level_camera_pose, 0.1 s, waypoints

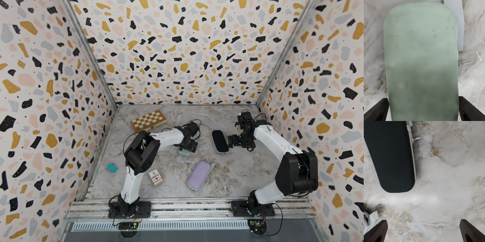R 328 749 445, -1 99 16, 100 1 1, 91. L 41 834 492, 11 95 31, 93 1 -36, 87. Camera 870, 1 77 64, 100 -1 0
R582687361499599516600501501091 L510708373511595531593501464087

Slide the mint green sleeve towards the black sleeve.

R582687361499599516600501501092 L510708373511595530594500465046
